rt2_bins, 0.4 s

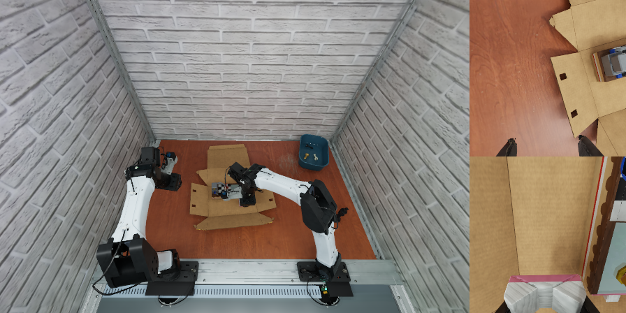R 279 9 77, 6 7 -100, 99 9 6, 49. L 298 315 202, 42 -13 -90, -18 -98 6, 47. Camera -124 64 901, 63 -1 -78, 0 -100 1

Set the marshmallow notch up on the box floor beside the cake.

0 135 139 119 105 126 128 131 129 127 128 126 128 127 127
